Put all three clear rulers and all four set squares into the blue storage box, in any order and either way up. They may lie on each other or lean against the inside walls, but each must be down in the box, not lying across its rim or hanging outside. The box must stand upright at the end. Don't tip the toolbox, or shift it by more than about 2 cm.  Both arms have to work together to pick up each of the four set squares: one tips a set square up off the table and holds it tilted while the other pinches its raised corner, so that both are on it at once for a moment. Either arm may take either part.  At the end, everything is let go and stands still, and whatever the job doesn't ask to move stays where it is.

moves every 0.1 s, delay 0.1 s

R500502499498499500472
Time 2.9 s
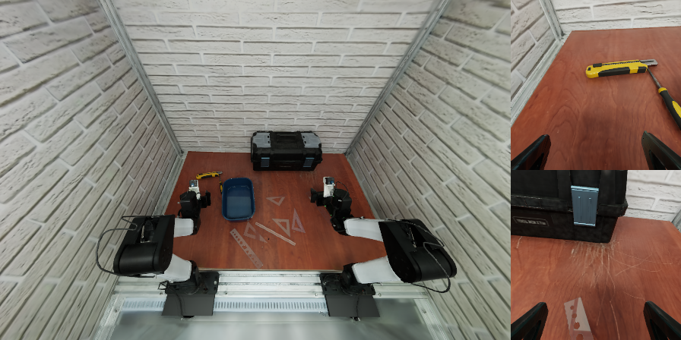C551 R586675362501541591600491503089 L426682361479544587598513517090

R500503498496498499472
R500507495491495499485
R500508493488492498500
R501509491484489497500
R500512489480486496500
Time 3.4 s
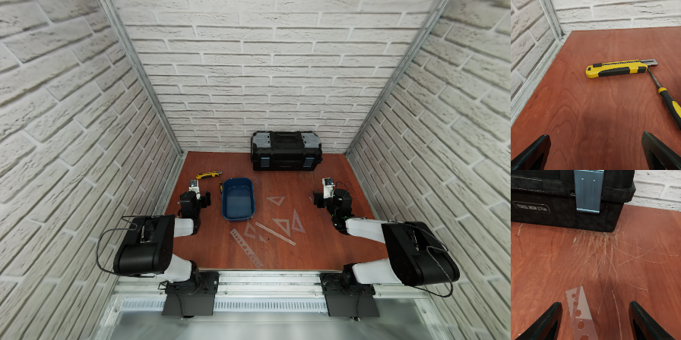C551 R586678360498549587599491508061 L426682361479544587598513517090

R498518486477484496500
R497521483476484496500
R496518484480487497500
R496517484482488497500
R497515486484489498500
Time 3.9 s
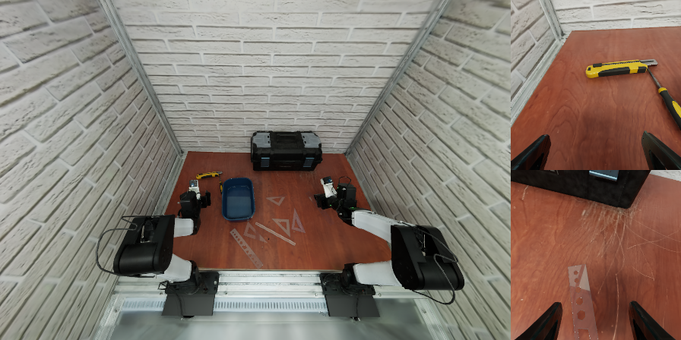C551 R587682357489568572597491524061 L426682361479544587598513517090

R499514488485490498500
R499513490487491499500
R498512490487491499500
R498511490487491499500
R499509492489493499500
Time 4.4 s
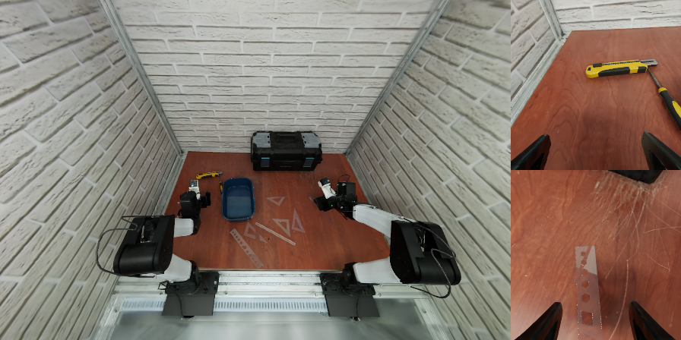C551 R586686354484579560594493534061 L426682361479544587598513517090

R499506493492494499500
R499505494494496500500
R499504496496497500500
R500502498497498500500
R500500500498498501500
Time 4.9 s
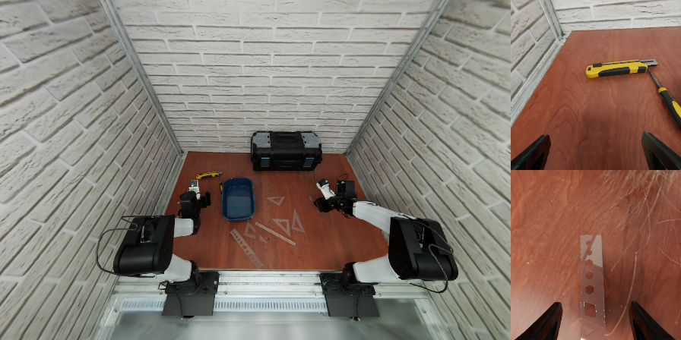C551 R586688352483583553592495539061 L426682361479544587598513517090

hold
hold
hold
hold
hold
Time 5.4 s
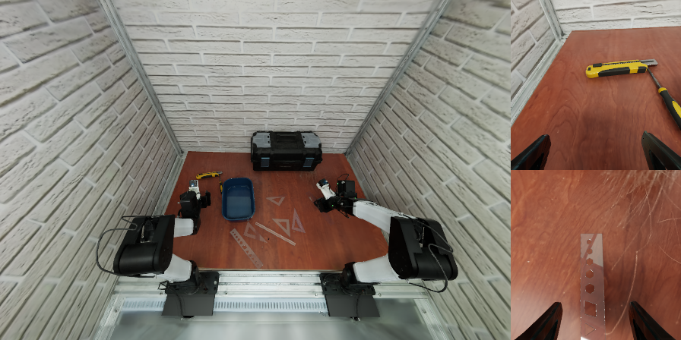C551 R586688352482583552592495539061 L426682361479544587598513517090

hold
hold
hold
hold
hold
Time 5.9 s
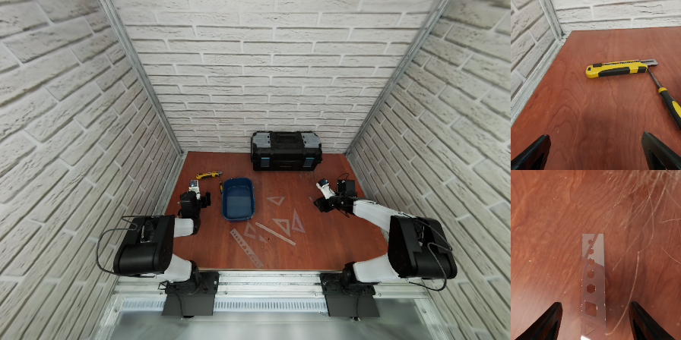C551 R586688352481584551591496540061 L426682361479544587598513517090

hold
R501503501
R501506501499499500500
R501506501
R500506502
R500505502500498500500
R500504503
R500505502
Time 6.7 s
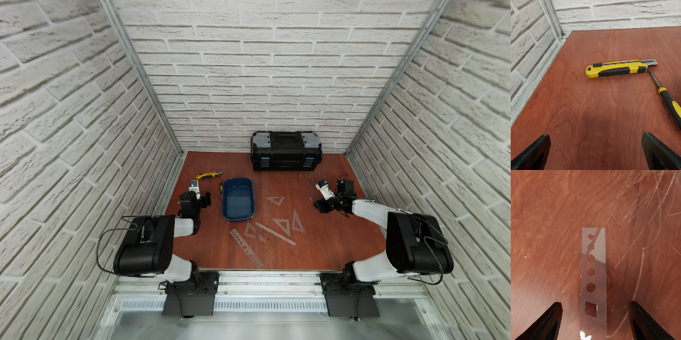C551 R586692351480585548591498541061 L426682361479544587598513517090

R500505502500499500500
R500504502
R500506500499500500500
R500506500
R499506500499500500500
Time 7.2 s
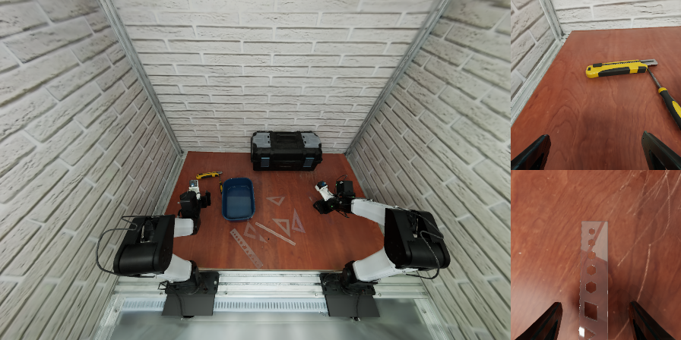C551 R587694351480587546591499542061 L426682361479544587598513517090

R499507500
R499508499498500500500
R499508499
R499508499498500500500
R499508498
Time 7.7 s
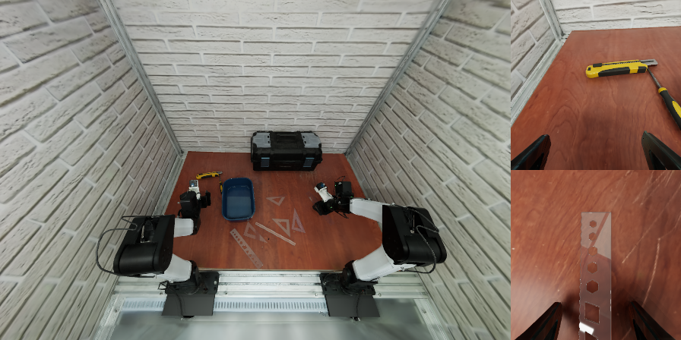C551 R586697350480588543591501542061 L426682361479544587598513517090

R499508498498500500500
R500500500500500500500
R500500500
hold
hold
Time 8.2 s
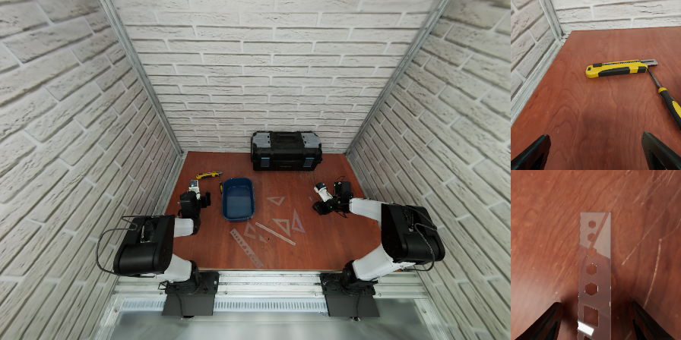C551 R587698351480588543591501542061 L426682361479544587598513517090

R500507492497500500495
R500511486494500499495
R501515482492501499490
R501518479490501499490
R501520476489501499490
R500522474488501500490
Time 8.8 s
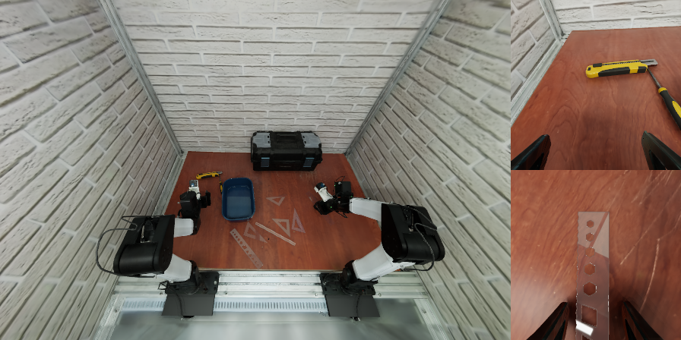C551 R587698351480588543591500542047 L426682361479544587598513517090

R499523472487500500490
R498525469486500500490
R498527466485500500490
R498529464484501500490
R498529464484501500490
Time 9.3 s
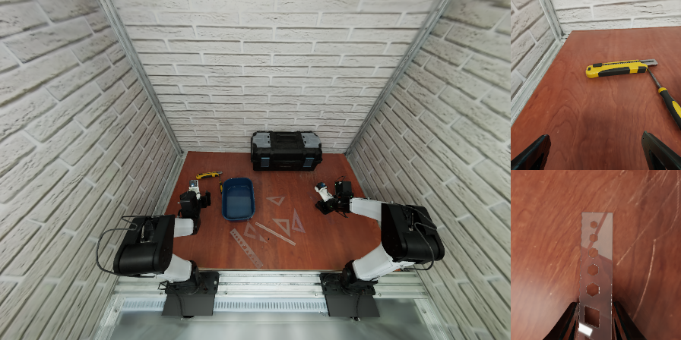C551 R588698351481588543591499542030 L426682361479544587598513517090

R498529464484501500492
R498528464484501500495
R498528464484501500495
R498528464484501500505
R498528464484501500500
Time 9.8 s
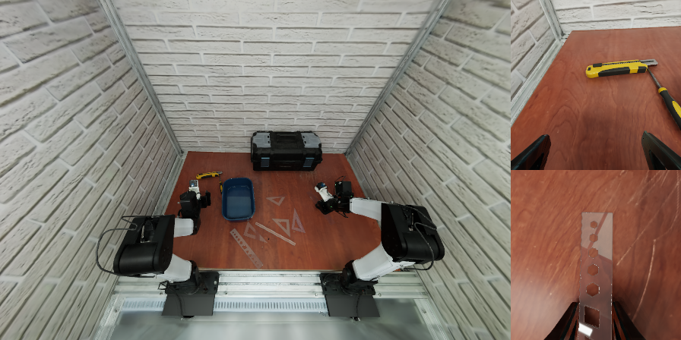C551 R588698351481588543591499542030 L426682361479544587598513517090

R498528464484501500500
R498528464484501500500
R498528464484501500500
R498528464484501500500
R499514481492500500500
R500500499500500500500
R498496499
R497493497
R486484498499501501500
R476476499499502501500
R465473501500504502500
R459474502500506502500
R459480501499508502500
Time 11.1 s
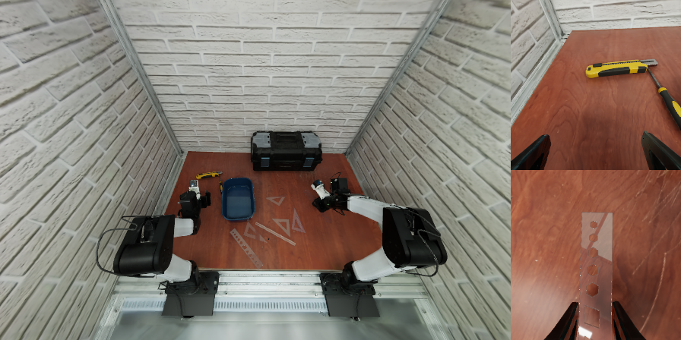C551 R580692352479588542590501543030 L426682361479544587598513517090

R460484500498509502500
R461485502499510502500
R461485503500511502500
R472489503500510501500
R472491503499510501500
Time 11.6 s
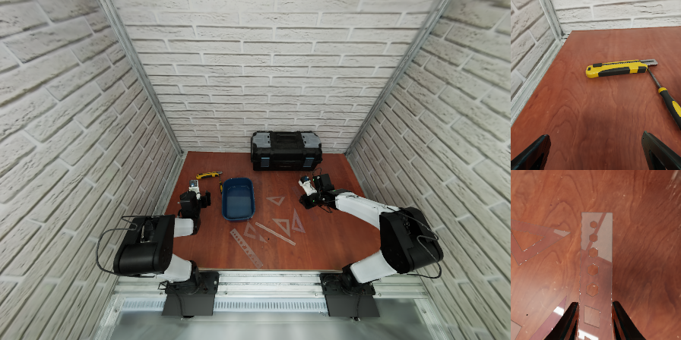C551 R562686353477588542591505540030 L426682361479544587598513517090

R471493503499511501500
R462493503498510501500
R470495502499508500500
R471494503499509500500
R471494502499510500500
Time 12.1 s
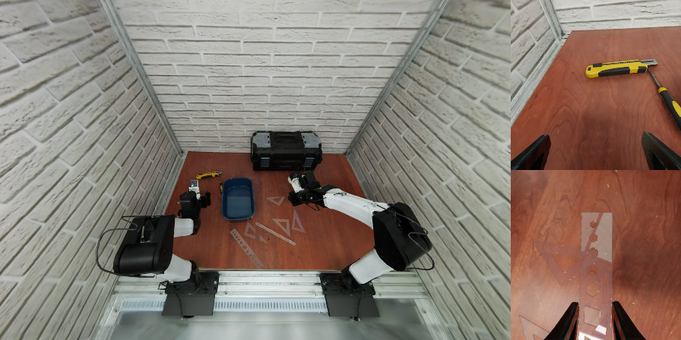C551 R547683354476588542593508535030 L426682361479544587598513517090

R463493503499510501500
R470494502500508501500
R472494502500509500500
R471494502499509500500
R462492503499509500500
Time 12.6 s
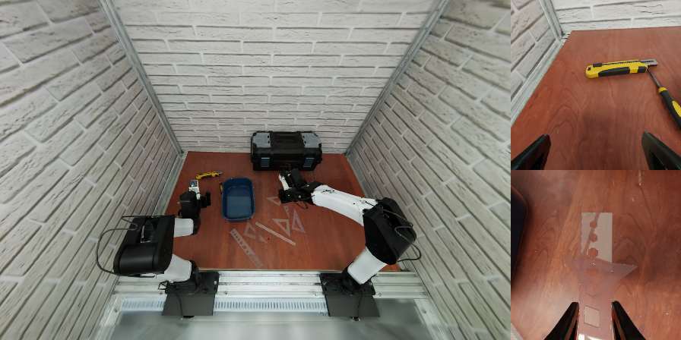C551 R534680355477588542595511530030 L426682361479544587598513517090

R470494502500508500500
R471495501500508500500
R472496501500509500500
R464494503500509500500
R470494501500508500500
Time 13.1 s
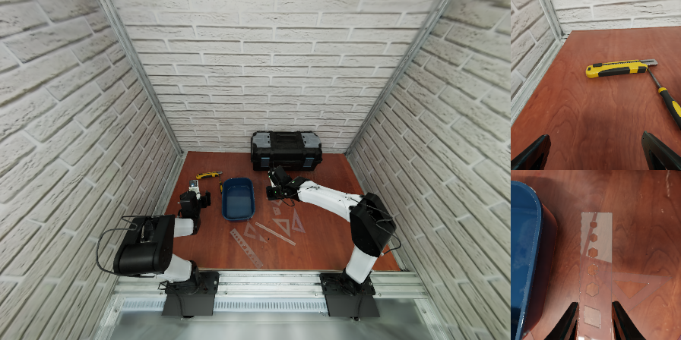C551 R519677357477587543596514525030 L426682361479544587598513517090

R470494501500508500500
R471495501500509499500
R464495502500509499500
R473497499500507499500
R474499498500507499500
